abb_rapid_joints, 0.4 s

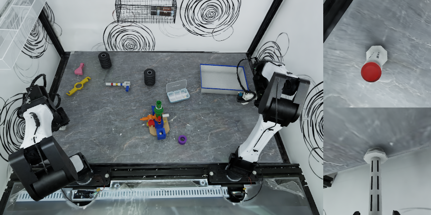R joints -21 108 78 -67 32 -79, 267 -502 103, -28 -48 -83, 87 -49 -1, 32. L joints 29 64 41 -49 -5 -5, 196 428 107, 25 22 -94, 58 -81 -4, 31. Camera -196 20 860, 53 -4 -85, -3 -100 3
T_ROB_R: MoveAbsJ [-21.0,107.7,77.8,-66.5,32.3,-79.4], vmax, fine, tool0;
T_ROB_R: g_MoveTo 32.2;
T_ROB_L: MoveAbsJ [28.5,64.0,41.2,-48.6,-4.6,-5.1], vmax, fine, tool0;
T_ROB_L: g_MoveTo 30.9;

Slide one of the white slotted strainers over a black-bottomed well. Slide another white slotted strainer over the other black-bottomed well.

T_ROB_R: MoveAbsJ [-21.0,107.6,77.8,-66.5,32.3,-79.4], vmax, fine, tool0;
T_ROB_L: MoveAbsJ [31.1,66.9,43.5,-44.7,-2.9,-5.6], vmax, fine, tool0;
T_ROB_L: g_MoveTo 32.0;
